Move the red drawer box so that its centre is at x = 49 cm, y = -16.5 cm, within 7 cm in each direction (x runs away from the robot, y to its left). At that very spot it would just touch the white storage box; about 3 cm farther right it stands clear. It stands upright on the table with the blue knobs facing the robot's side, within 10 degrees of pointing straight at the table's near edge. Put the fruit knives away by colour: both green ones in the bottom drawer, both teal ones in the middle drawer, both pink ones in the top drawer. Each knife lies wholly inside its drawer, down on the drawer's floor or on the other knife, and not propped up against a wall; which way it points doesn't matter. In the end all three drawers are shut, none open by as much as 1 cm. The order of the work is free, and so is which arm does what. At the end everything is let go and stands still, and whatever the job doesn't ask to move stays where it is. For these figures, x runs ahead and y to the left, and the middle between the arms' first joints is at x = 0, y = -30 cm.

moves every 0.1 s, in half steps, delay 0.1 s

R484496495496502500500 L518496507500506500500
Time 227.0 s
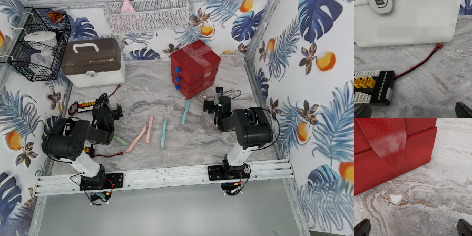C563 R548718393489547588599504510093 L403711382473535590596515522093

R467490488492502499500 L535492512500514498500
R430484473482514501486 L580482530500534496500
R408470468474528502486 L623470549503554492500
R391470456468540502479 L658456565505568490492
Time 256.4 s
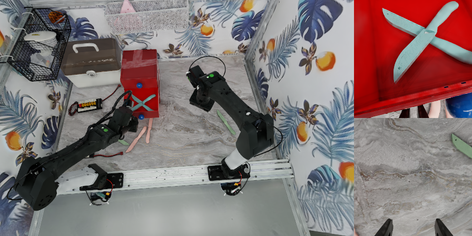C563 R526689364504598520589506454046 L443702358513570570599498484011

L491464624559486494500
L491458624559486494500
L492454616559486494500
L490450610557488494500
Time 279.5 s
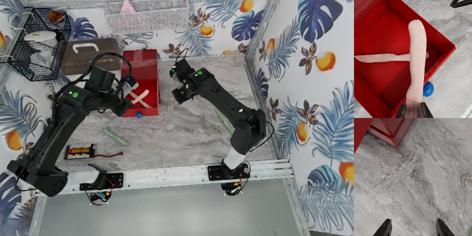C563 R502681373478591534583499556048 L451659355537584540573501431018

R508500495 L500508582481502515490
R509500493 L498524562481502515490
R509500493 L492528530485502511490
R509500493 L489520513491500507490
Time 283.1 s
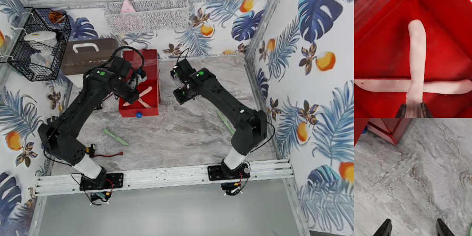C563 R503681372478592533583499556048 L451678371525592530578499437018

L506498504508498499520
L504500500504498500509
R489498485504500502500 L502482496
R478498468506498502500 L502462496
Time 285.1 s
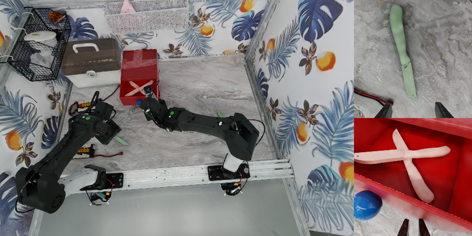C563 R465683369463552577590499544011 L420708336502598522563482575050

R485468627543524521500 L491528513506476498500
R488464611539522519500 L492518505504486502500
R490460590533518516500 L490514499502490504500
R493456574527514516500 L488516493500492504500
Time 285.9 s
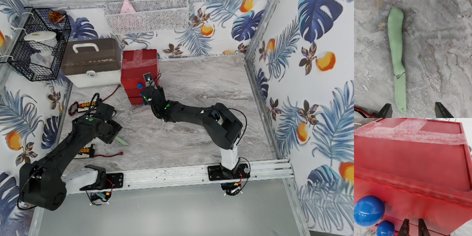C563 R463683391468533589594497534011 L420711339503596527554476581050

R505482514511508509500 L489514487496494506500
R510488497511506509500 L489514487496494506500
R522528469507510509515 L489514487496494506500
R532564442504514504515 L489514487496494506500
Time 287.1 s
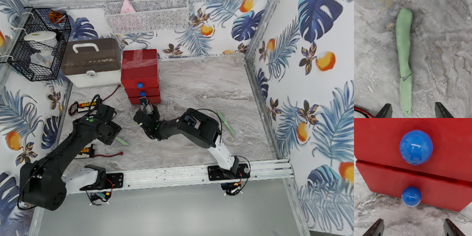C563 R455714379477537590596495527064 L419713338500597525553478582050

R494496528509514513500
R497494520507512511500
R503500514505512508500
R505504512506510506500
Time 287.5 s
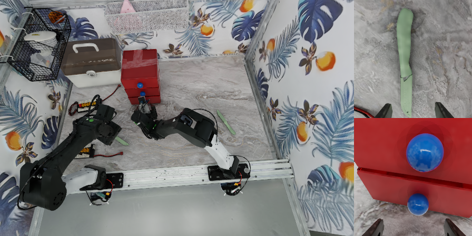C563 R452714381477534591597498525065 L419713338500597525552479582050

R505504512506510504500
R505506512506510504500
R505506512506510504500
R503506512506510504500
R503506512506508504500
R503506512506508504500
R503506512506508504500
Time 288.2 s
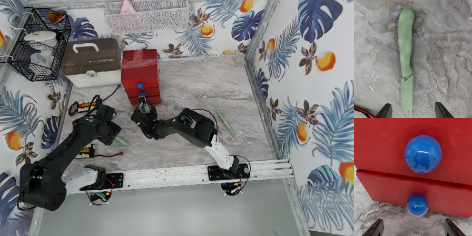C563 R452714381478534591597498524065 L419713337500597525552479582050

R503506510504508504500
R503506510504508504500
R503504510504508502500
R503500510504508504500
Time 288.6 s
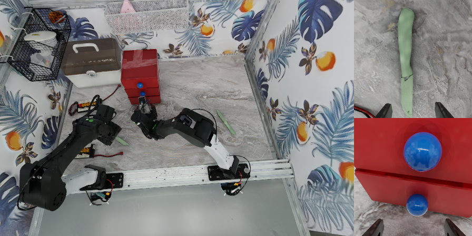C563 R453714381478534592597498524065 L419713337500597525552479582050

R503500510504506504500
R503502508504506504500
R503504508504506502500
R503504508504506502500
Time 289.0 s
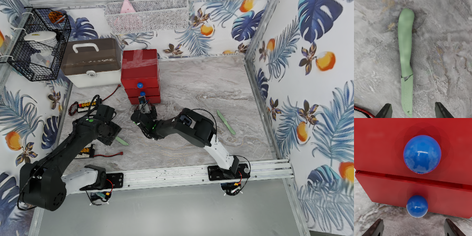C563 R452714382478533592597499523065 L419713337500597525552479583050

R503504508504506502500
R503504508504506502500
R503504508504506502500
R503504508502506502500
R503504508502506502500
R504502506
R504500506
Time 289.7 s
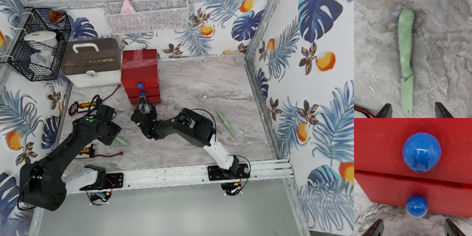C563 R452715382479533592597499523065 L419713337500597525552479583050

R504500506
R504500506
R504500506
R502500506
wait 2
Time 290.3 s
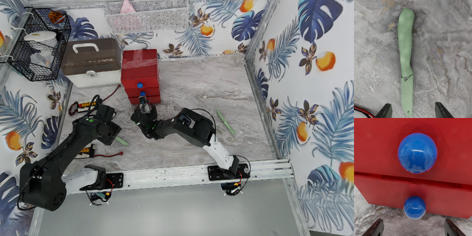C563 R453715383480532593598499521065 L419713337500597525552479583050

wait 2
R493504516502494500500 L498514502
R488510531502490500500 L496526500500498502500
R488518535498490496493 L496542502502502502500
R488524531497492492492 L500548506502504500500
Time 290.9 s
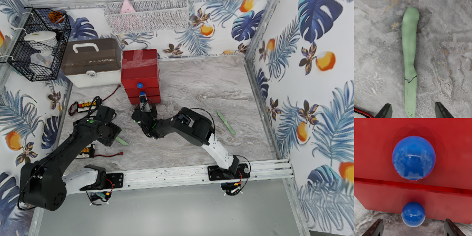C563 R453715386481531593598500520064 L418716336500597524552480583050

R485516517496492494480 L501542510
R483514507496492494484 L503532514504504498500
R488514503496492494476 L507522517506506498500
R492514505496492494484 L507518515504506496500
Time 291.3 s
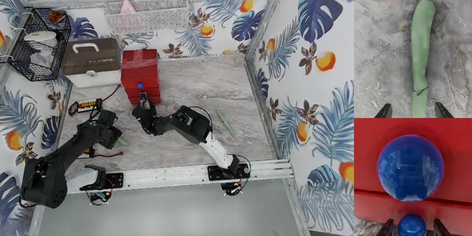C563 R452717390481531593598500520039 L417722335499597523552480583050

R494512504496492494477 L505518510502506498500
R494512502496494494483 L505518508
R494512500496494494484 L508518507500506496500
R494512500496494494484 L508516507
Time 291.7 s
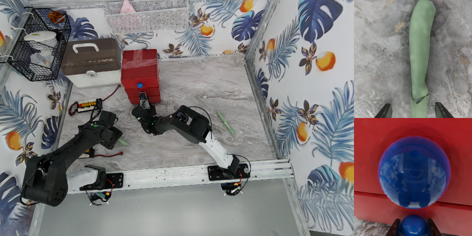C563 R452717391481531593598500520028 L417724336499597525552479583050

R500502474498496498490 L508514507500504496493
R503490450500498502490 L508518507500504496493
R510496408498498498490 L508518505500506496479
R519504371496498496490 L510520505500506496483
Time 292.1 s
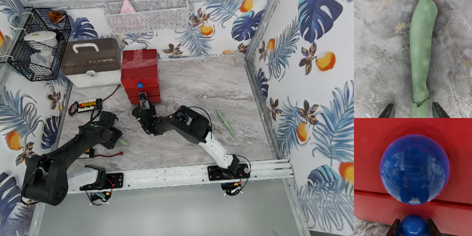C563 R452717389480530593598500521028 L417725336499597525552479583039

R522504349494500496490 L510514505500506496474
R523504345494500496490 L510512505500506496483
R522504359496500496490 L508508503500504496481
R523504369496500494490 L506506500498502498482
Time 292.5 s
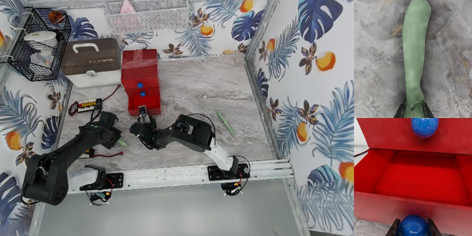C563 R453717368480530593598500521028 L417726337499597526552478582019

R521504395496500494490 L506506500498502498482
R522504413496500494490 L506506500
R521502435496498494490 L504504500
R520502447496498494490 L504506500
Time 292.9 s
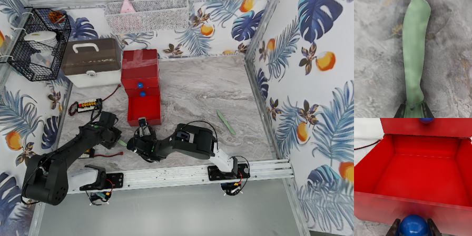C563 R454717353481530593598500520028 L417726337499597526552478582019

R519502455496498494490 L504506500
R519502459496498494490 L504504500
R516502471496498496514 L504504500498500498490
R513502479 L504504500
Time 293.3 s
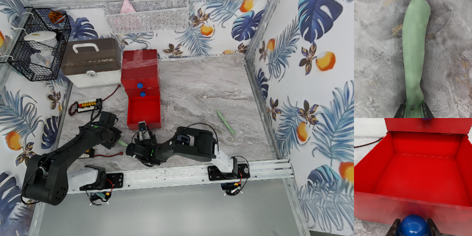C563 R455717349481530593598500520029 L417726337499597526552478582019

R511502481496498496515 L504504500
R511500485 L504504500
R520494471494492494500 L504504500
R527486456493486491500 L504504500
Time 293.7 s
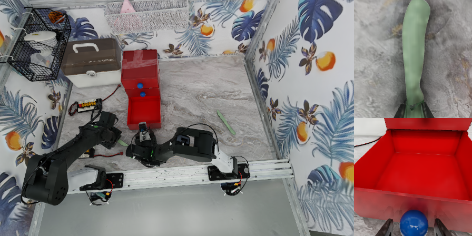C563 R455718348481531593598502520044 L417726337499597526552478582019

R577482455473474482500 L508486503
R619476464455464477500 L512468505
R655480491440464472500 L533424520500506498490
R668496512434468465500 L553382540504508496490
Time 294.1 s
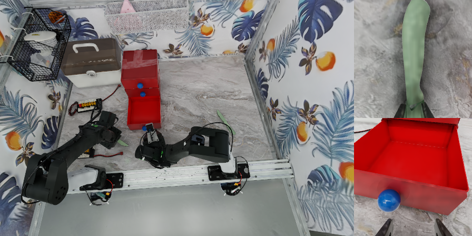C563 R468714344474543587596499529044 L417724337499597524552480583019

R673522518433470457500 L580362560511510493490
R678546506431468449500 L588370560508506495490
R681552496431468451500 L598408567502504496490
R681548490431470455500 L603436581502504498490
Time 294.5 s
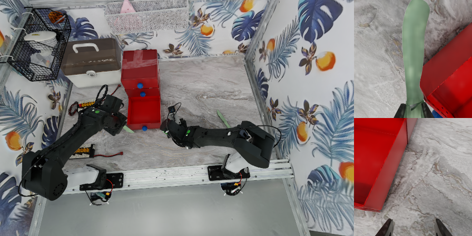C563 R495709355478567571595498532044 L431704349506595531556471577019

R680540482435470461500 L602466591504502498490
R674532476436470468500 L598480595506504498490
R664516473442470476500 L583492582508502499490
R656498477445470484500 L571498575508502499490
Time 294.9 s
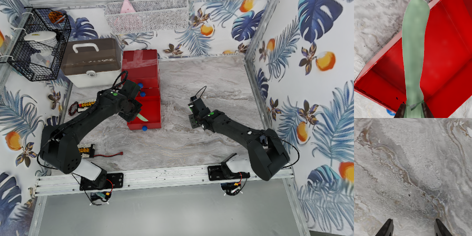C563 R527713361492587549594490532044 L447700363508595530559472576019

R644492474449468490505 L547502551508502499490
R632494469450466493505 L530502536510502499490
R601506459452466499500 L517494521510500499490
R577512455456466503500 L513486515510500499490
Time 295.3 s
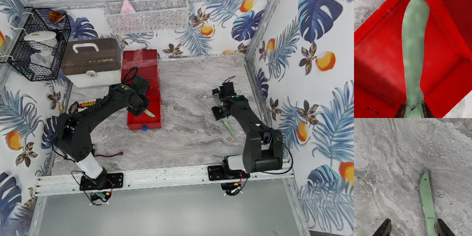C563 R556710366500595531594489533049 L454704370509595530559471575019

R539516455465470508500 L511488511508500501490
R511520459475474510500 L509488509506500500490
R489514461483478511500 L507490509506500500490
R480506467487484511500 L507490509506502500490
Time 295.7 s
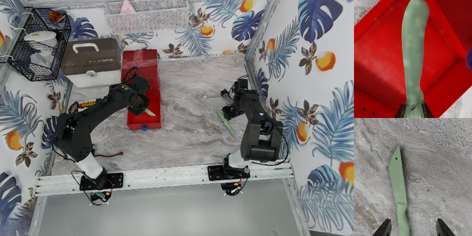C563 R567713364500598518591492542049 L454703371509595531559470575019

R478504468489488511500 L507490509506502500490
R478504470489492511500 L507490509506502500490
R478504470489492511500 L508490507
R478504470489494511500 L508490507
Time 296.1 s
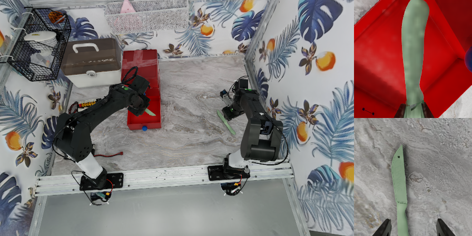C563 R567713364499598518589492545049 L455703371509595531559469575019

R478504470489494511500 L508490507
R478504470489494511500 L506490506
R478504470489494511500 L506490506
R478504470489494511500 L506490506
R482504473489494509500 L506490506
R485502479493496508500 L506490506
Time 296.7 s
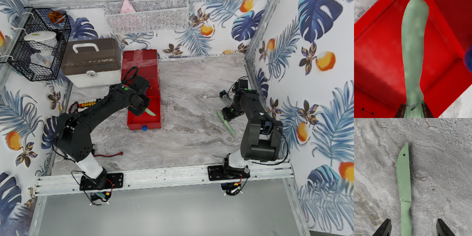C563 R566713362497599515589496546049 L455703371509594531559469575019

R491502485496498504500 L506490506
R495502490 L506490506
R497500492 L504492504
R497500492 L502494504
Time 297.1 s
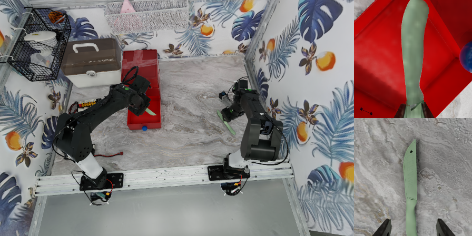C563 R565713361495599514588498547049 L455703371509594532559469574019

R497500492 L502494504
R496500494 L502494502
R496500494 L502494502
R496500494 L502494504
R496500494 L502494502
R496500494 L502494502
R496500494 L502494502
R498500494 L502494502
R498500496 L502494502
L502494502
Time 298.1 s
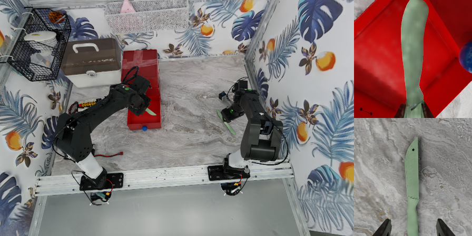C563 R565713360494599512588499547049 L455703371509594533559469574019

L502496502
L502496502
hold
hold
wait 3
